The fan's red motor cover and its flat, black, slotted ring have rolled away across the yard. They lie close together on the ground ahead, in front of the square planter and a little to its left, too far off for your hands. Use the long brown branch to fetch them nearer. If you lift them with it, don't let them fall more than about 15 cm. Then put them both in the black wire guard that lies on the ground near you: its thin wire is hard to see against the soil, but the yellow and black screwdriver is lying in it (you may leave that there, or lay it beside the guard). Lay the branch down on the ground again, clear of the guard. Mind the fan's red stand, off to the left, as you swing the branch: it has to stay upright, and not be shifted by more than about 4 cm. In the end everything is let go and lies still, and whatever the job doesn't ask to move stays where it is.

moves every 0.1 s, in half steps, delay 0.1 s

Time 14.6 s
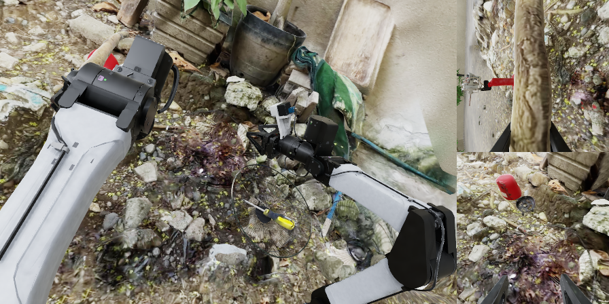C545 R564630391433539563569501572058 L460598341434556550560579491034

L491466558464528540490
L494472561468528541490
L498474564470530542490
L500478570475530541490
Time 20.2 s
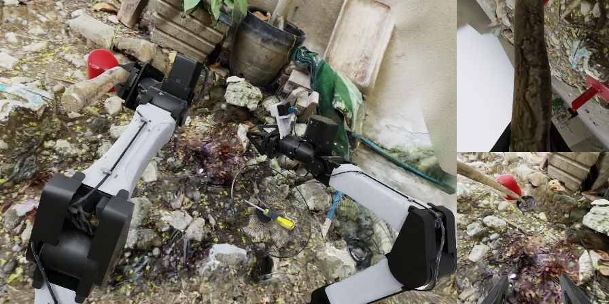C545 R564630391433539563569501572057 L471609383424524561477578441034

L558538476499524481490
L562536471494528482490
L561528465494528482490
L558520462496528482490
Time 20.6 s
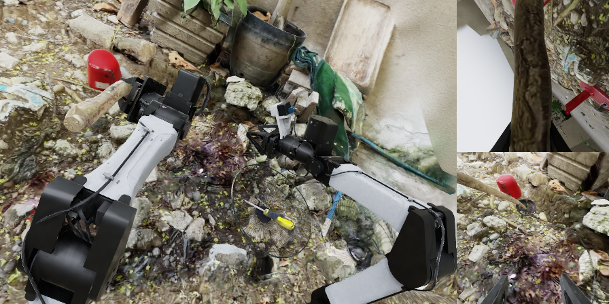C545 R564630391433539563569501572057 L474615378427527563479578442034

L556520459494526484490
L556522461494526484490
L562526463492526483490
L566528462492526483490
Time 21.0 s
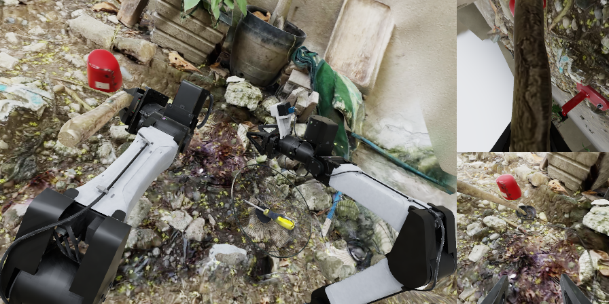C545 R564630391433539563569501572057 L477616372430528565479579442034

L570528463490528483490
L572530461490528483490
L575530460488528482490
L575530460488528482490
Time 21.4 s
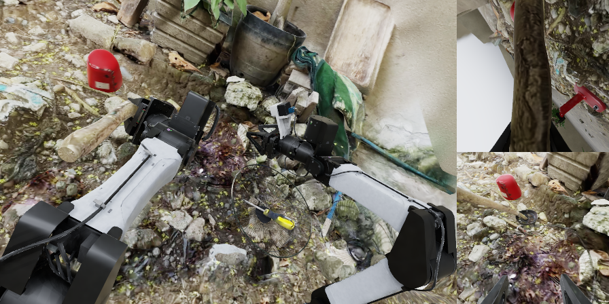C545 R564630391433539563569501572057 L482616366433530568478580444034

L573528457488526482490
L568528454488526482490
L563528451486524484490
L558528445486524484490
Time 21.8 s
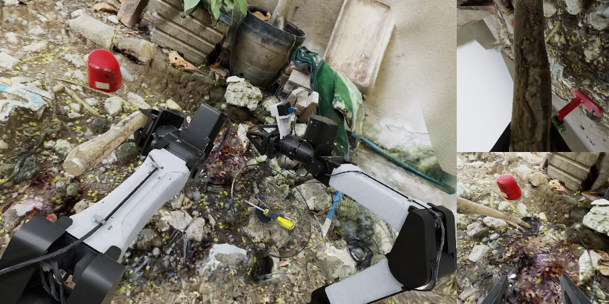C545 R564630391433539563569501572057 L489617361438532571478580445034

L555528442485524486490
L552530437487524488490
L547530434486526490490
L547530432484526490490
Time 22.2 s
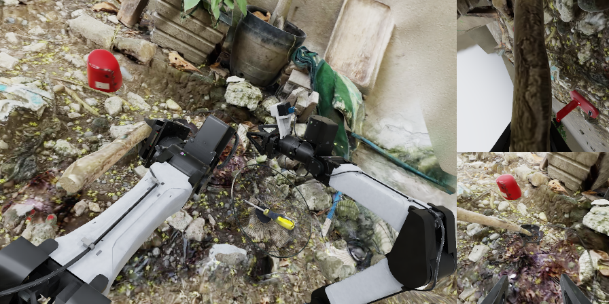C545 R564630391433539563569501572057 L493616353441533574478581446034

L547532432484528491490
L547534432481528493490
L545538431481526493490
L541536432483524493490
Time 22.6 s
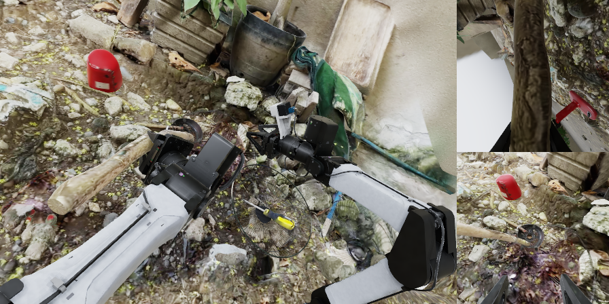C545 R564630391433539563569501572057 L497616344447534578476581447034

L536534435483524493490
L532534436483522495490
L519514466485518496490
L509496496485516496490
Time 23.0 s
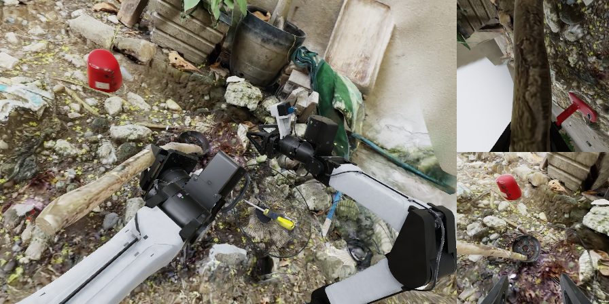C545 R564630391433539563569501572057 L499615336452536580473581448034

L498480522486512496490
L497464536487514494490
L502476530489512495490
L513498520491512495490
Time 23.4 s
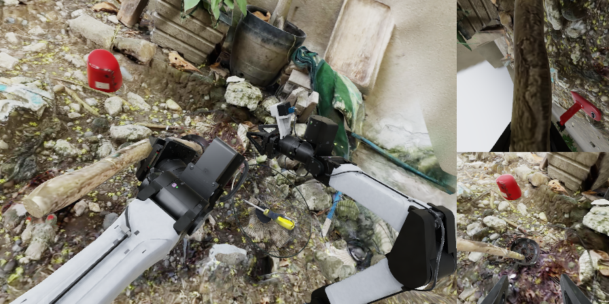C545 R564630391433539563569501572057 L496608340452537580473580447034

L525520509489514495490
L527526507489514495490
L527524507491512494490
L527520507492512492490
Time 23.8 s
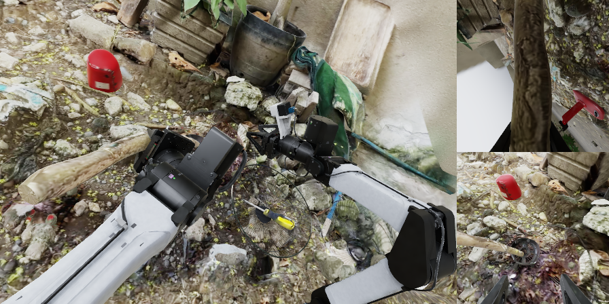C545 R564630391433539563569501572057 L495608340453538580471579446034

L525520507494510492490
L525520507494510492490
L525518507494510492490
L525518507494510492490
L525518507494510492490
L525516507494510492490
L525516507494510490490
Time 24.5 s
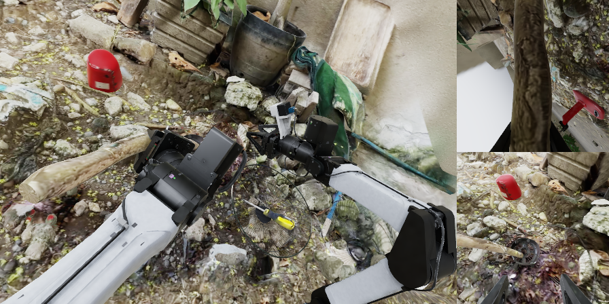C545 R564630391433539563569501572057 L496609340453538580471578445034

L521514506496508491490
L517508505498508491490
L517506505498506491490
L517506505498506491490
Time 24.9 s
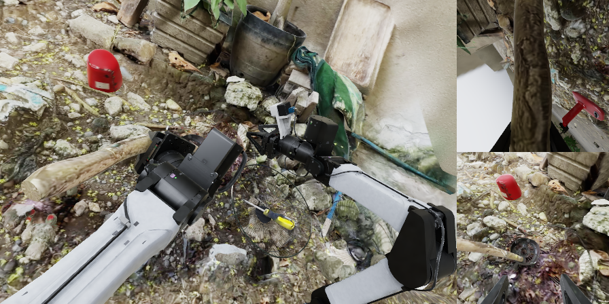C545 R564630391433539563569501572057 L496610340454540579470577444034

L517504505500506492490
L515504504500506492490
L515504504500506492490
L515504506500506492490
L515504504500506492490
L517504505500506492490
L517504505500506492490
L515504504500506492490
L505492514500506492490
L494480521500506492490
L491456516500506492490
L487438511500506492490
L488430499500506494490
L488432493500506494490
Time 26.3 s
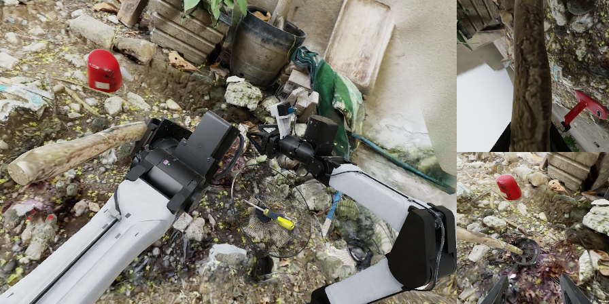C545 R564630391433539563569501572057 L492600342454539580472579445034

L479438486502502494490
L470440482503498495490
L460442487506496493490
L452438493508494494490
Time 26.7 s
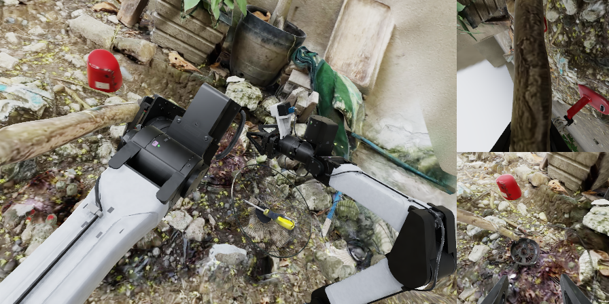C545 R564630391433539563569501572057 L487591341451537579474580446034

L445442512512492495490
L442448530513494497490
L445462550513496497490
L451470568513498499490
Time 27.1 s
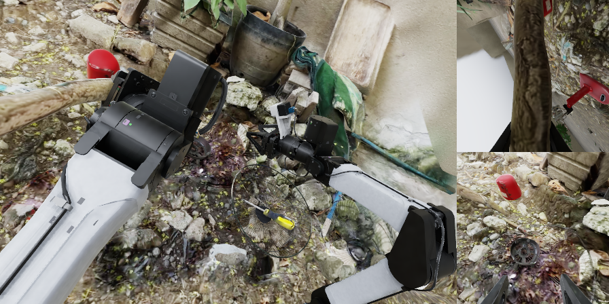C545 R564630391433539563569501572057 L474583342443533575477581447034

L477478564511504497490
L480474569516506496490
L475466570518506494490
L482462561520508493490
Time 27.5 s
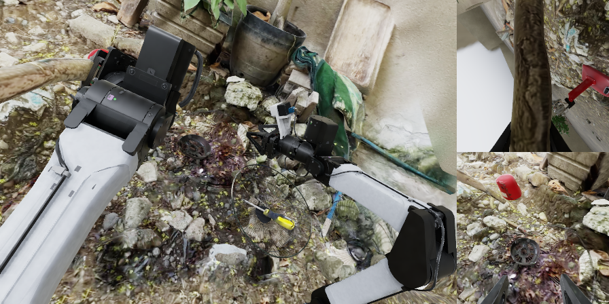C545 R564630391433539563569501572057 L467583349438532572477580445034

L472458567522504494490
L469458570524504496490
L481462565522508495490
L475462570524506496490
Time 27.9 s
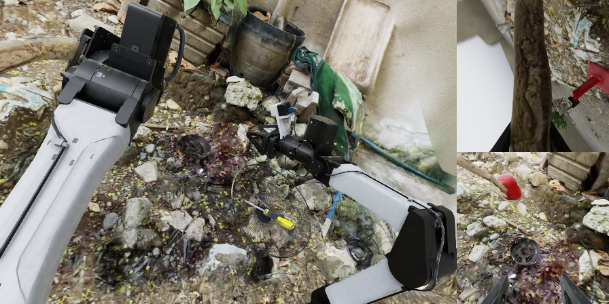C545 R564630391433539563569501572057 L458580357434528569479582447034

L470460573521506497490
L478458567524508496490
L473458569526506497490
L468458572525506498490
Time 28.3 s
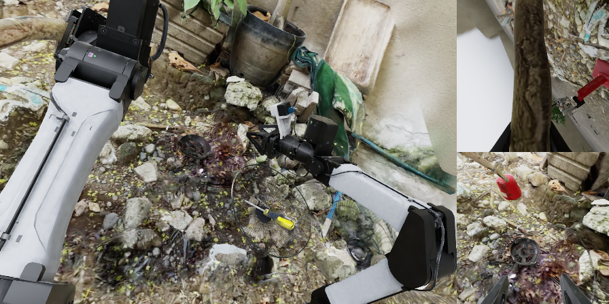C545 R564630391433539563569501572057 L451579365430526567480583447034

L478458567523508498490
L473462571525508498490
L468466574523506500490
L482466561521510497490
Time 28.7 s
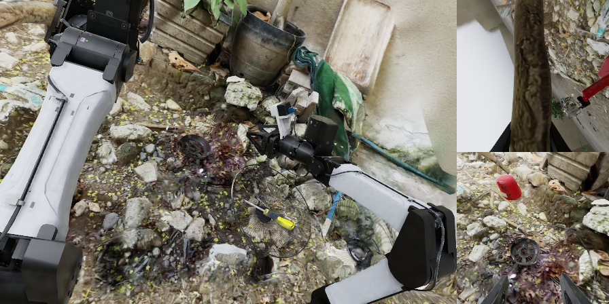C545 R564630391433539563569501572057 L444577373427522565480584450034

L482482559521510497490
L485498556517510498490
L486506560516510500490
L487506563521510499490
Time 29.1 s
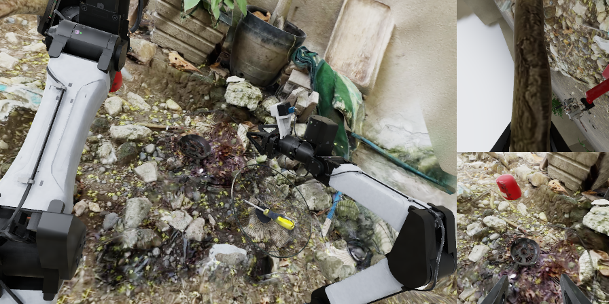C545 R564630391433539563569501572057 L438580379425520562481584450034

L491504556521510499490
L501488544521512499490
L504482538523512498490
L505482536521512497490
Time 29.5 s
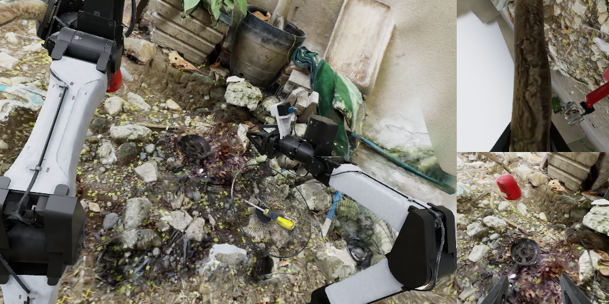C545 R564630391433539563569501572057 L435585384424520561481584449034

L503484536521512497490
L503486536521512499490
L501484535521512499490
L503484534521512499490
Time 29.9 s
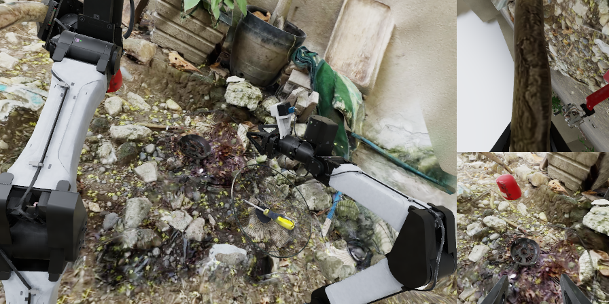C545 R564630391433539563569501572057 L434586385423519561481584449034

L503490536519512499490
L505494535517512498490
L508494533515512498490
L509488529515512498490
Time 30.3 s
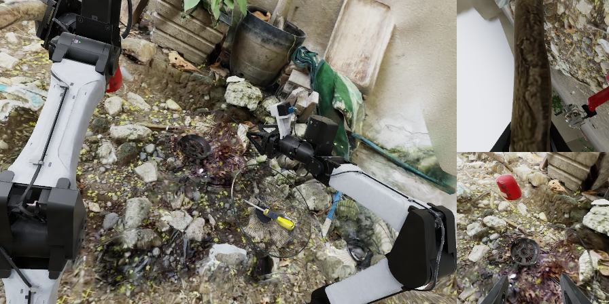C545 R564630391433539563569501572057 L433587387423518561480584450034

L510482525518512496490
L511474522519512497490
L509468519519512497490
L510468517519512497490
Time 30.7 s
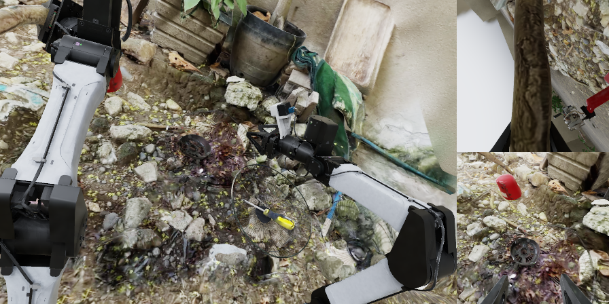C545 R564630391433539563569501572057 L433589388423519561480584449034

L510468517519512497490
L510468517519512497490
L510468517519512497490
L512468518519512497490
L510468517519512497490
L510470515518510496490
L509474513515508498490
L508474510515508498490
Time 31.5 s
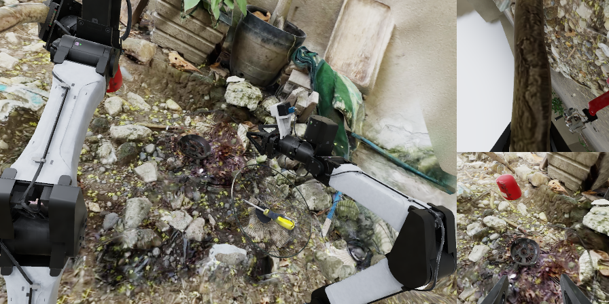C545 R564630391433539563569501572057 L433588389424518563480585452034

L508478510513508497490
L508480510513508497490
L508480510513508497490
L508480510513508497490
L508480510513506497490
L508480510513506497490
L508480510513506497490
L506480510513506497490
L506480510513506497490
L508480510513506497490
L506482508511506497490
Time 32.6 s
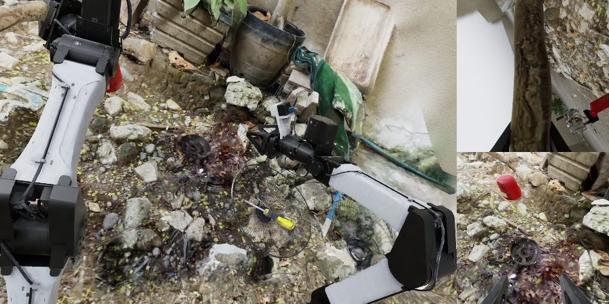C545 R564630391433539563569501572057 L433588389424517563479586453034

L506482508511506499490
L506484508511506499490
L504484507511506499490
L504486507511506499490
L505488505509506498490
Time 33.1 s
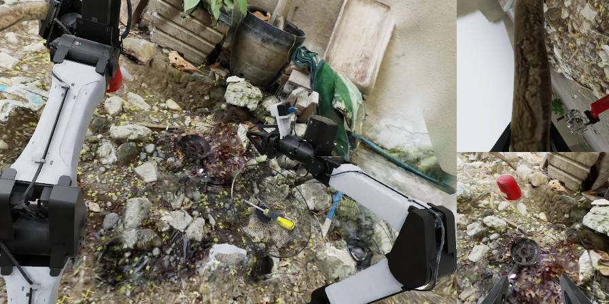C545 R564630391433539563569501572057 L433587389425516564479586454034

L505490505507504498490
L505492505507504498490
L505492505505504497490
L505492505505504497490
L505492505507504498490
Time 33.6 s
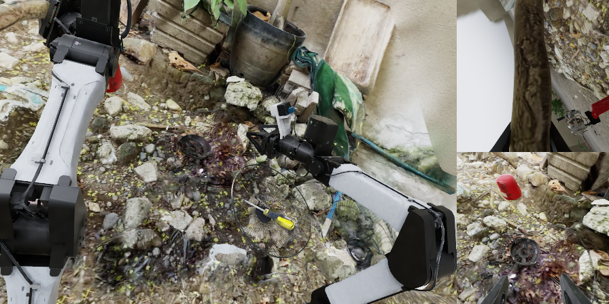C545 R564630391433539563569501572057 L433586389425515564479587455034

L505496505505504497490
L505498505505504497490
L505498505505504497490
L505498505505504497490
L505498505505504497490
L506514508501504498490
L505530512
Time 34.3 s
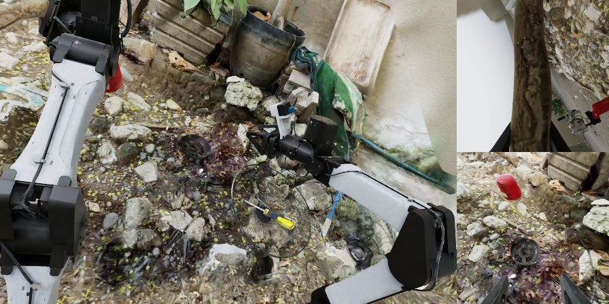C545 R564630391433539563569501572057 L434586390425515564479587456034

L505544514496504499490
L505548512494504498490
L505530503496504499490
L506516502
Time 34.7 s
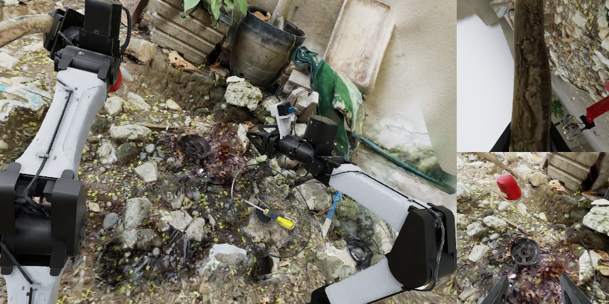C545 R564630391433539563569501572057 L434597392425519564480585451034

L505514491501502502490
L505514481499502502490
L504510468495504503490
L505508460491504504490
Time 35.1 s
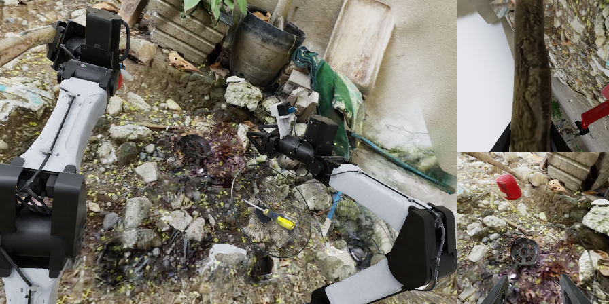C545 R564630391433539563569501572057 L434602393426517564481587455034

L504508455488504505490
L502510453484502504490
L502506447484500504490
L499504442482500504490
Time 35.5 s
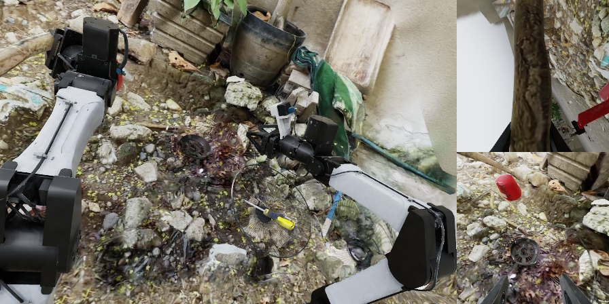C545 R564630391433539563569501572057 L434603388426516566482588457034

L499502435481500503490
L500500432478498505490
L498500431478498505490
L498504429477498502490
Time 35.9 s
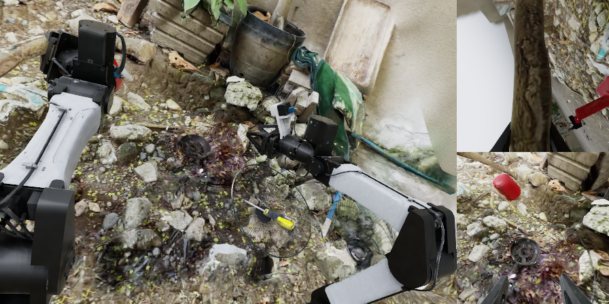C545 R564630391433539563569501572057 L435601381426517566482589457034

L496506429477498502490
L497506427477498502490
L497506425477498502490
L497506425477496502490
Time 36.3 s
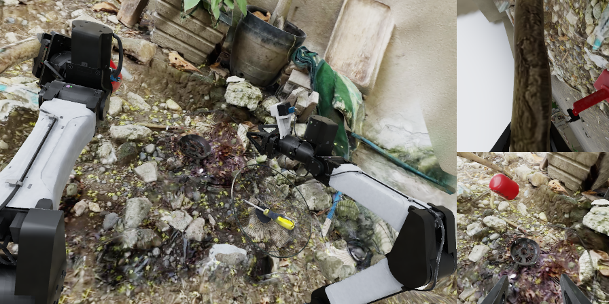C545 R564630391433539563569501572057 L435598374426517565483589457034

L498506423475496502490
L498506423475496502490
L495506424475496500490
L496508429475496500490
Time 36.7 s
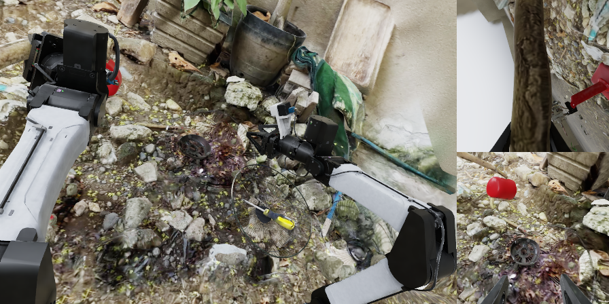C545 R564630391433539563569501572057 L435595365426520564484587454034

L496504439481496501490
L500498452487498501490
L503492459491498502490
L502488461494498500490
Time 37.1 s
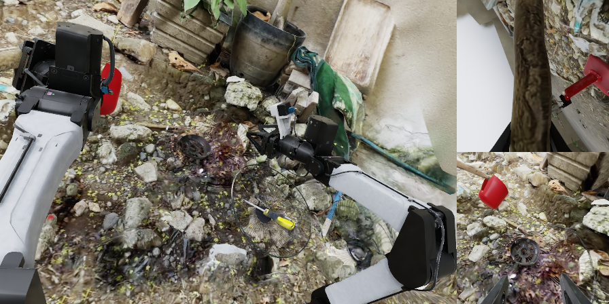C545 R564630391433539563569501572057 L434596360425524562485584449034

L503488459
L503488457
L501488459
L501488459
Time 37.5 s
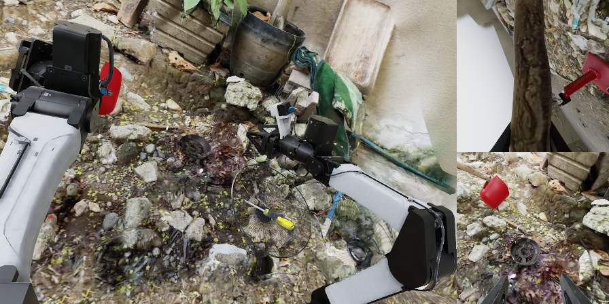C545 R564630391433539563569501572057 L435595357425525562485584448034

L501490465
L499494471
L500498475
L500500477
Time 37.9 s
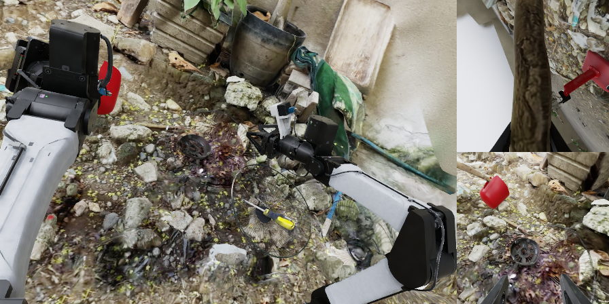C545 R564630391433539563569501572057 L435593356425525562485584448034

L500500477
L500500477
L500498477
L501498482
L500496485
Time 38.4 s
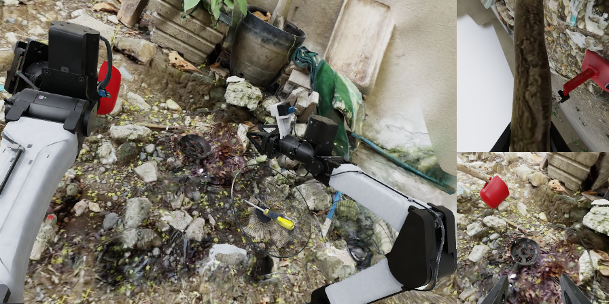C545 R564630391433539563569501572057 L435594355425525561485584447034

L500498485
L500498485
L500498485
L500498485
L500498485
L499498487
L498498491
hold
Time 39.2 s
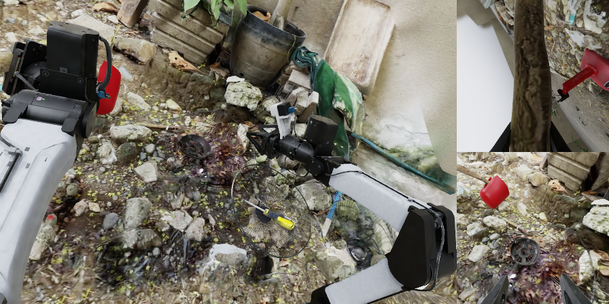C545 R564630391433539563569501572057 L435593353425525561485584447034

hold
hold
hold
L502506494496500499490
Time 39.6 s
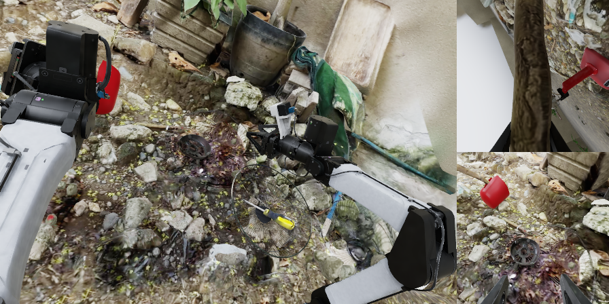C545 R564630391433539563569501572057 L435593353425525561485583447034

L501508488492498498490
L502510478492498498490
L502508469493498496490
L502504461
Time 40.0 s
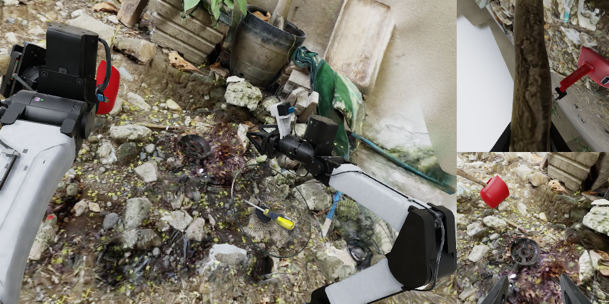C545 R564630391433539563569501572057 L435595351424528559486582444034

L501502457497496497490
L500506454497496495490
L499510456497496495490
L500512454497496495490
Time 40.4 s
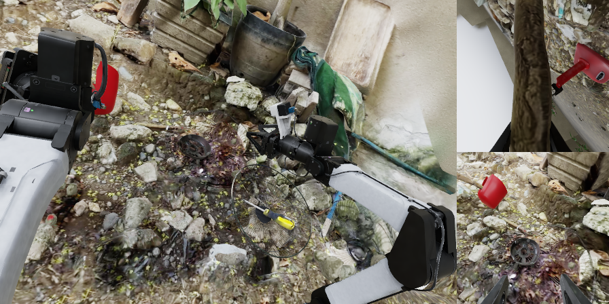C545 R564630391433539563569501572057 L435593343424529559488582444034

L500514454495496497490
L499512471497498497490
L498512475497496497490
L497512479
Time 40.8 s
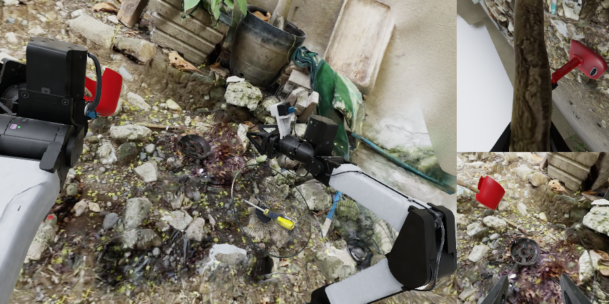C545 R564630391433539563569501572057 L435594337424530558489581443034

L498514477
L496512482
L496510484
L495508486497496497490
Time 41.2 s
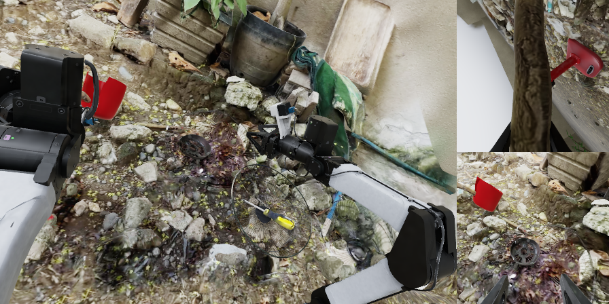C545 R564630391433539563569501572057 L435594334424531557489581442034

L498508485
L498508483
L498508483
L499508489
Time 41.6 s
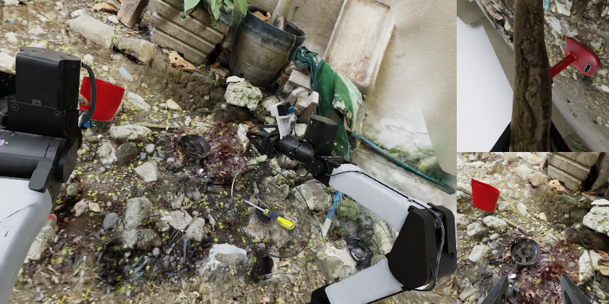C545 R564630391433539563569501572057 L435594331424531556490581442034

L499510498
L499512504
L498512506
L498512506
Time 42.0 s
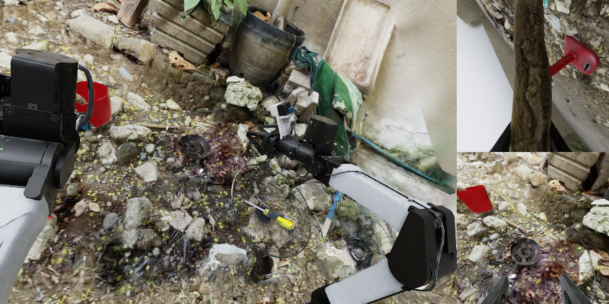C545 R564630391433539563569501572057 L435594330423531556490581442034

L498512506
L498510506
L498510506
L498510506
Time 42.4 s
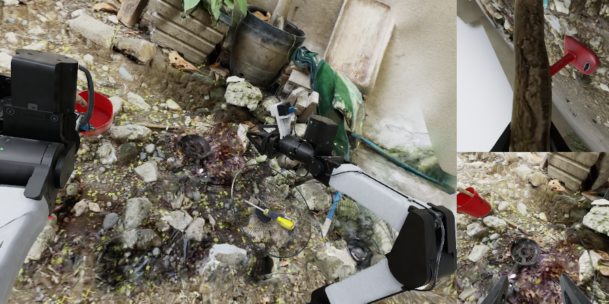C545 R564630391433539563569501572057 L435594330424531556490581442034

L498510506
L498510506
L498510506
L498510506
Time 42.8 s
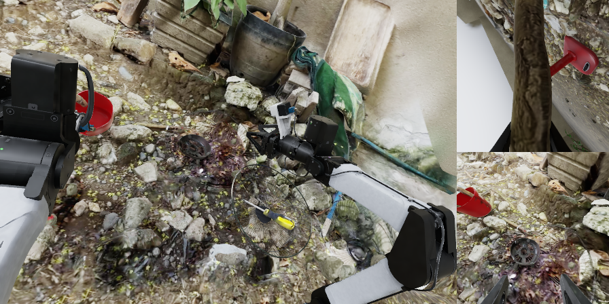C545 R564630391433539563569501572057 L435594330424532556491581442034

L498508506
L498508506
L498508506
R479520503496504493494 L505498497499498498490
R457542505490508483494 L513486489501498496490
R457546507488510482500 L514482487
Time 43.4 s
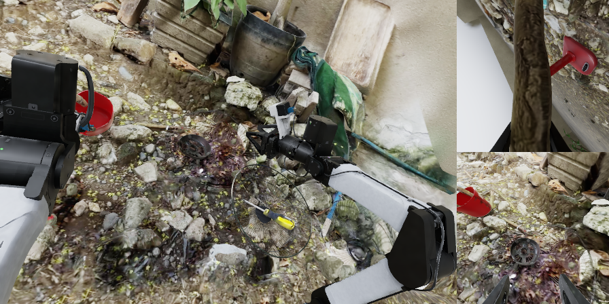C545 R561632391434541563569500573052 L435595329423533555493581441034

R457554513485514477500 L515462473505496495490
R462558519486518476500 L518444463510496494490
R472546519487518480500 L518440463512496495490
R463556515485518477500 L517432451514494493490
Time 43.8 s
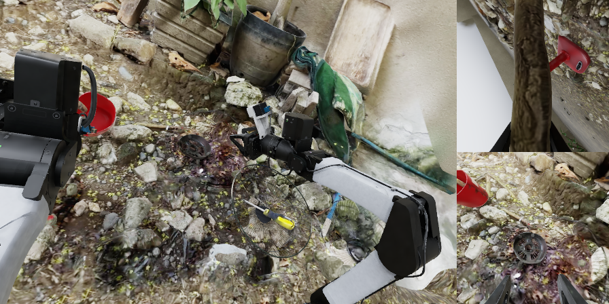C545 R551640392440552561570497571052 L436592326423535554496581441034

R465560515484522475500 L515432442515492491490
R469550515487520478500 L514444448510494492490
R466556512485520477500 L515452450511492490490
R468562512484520475500 L518460455512490487490
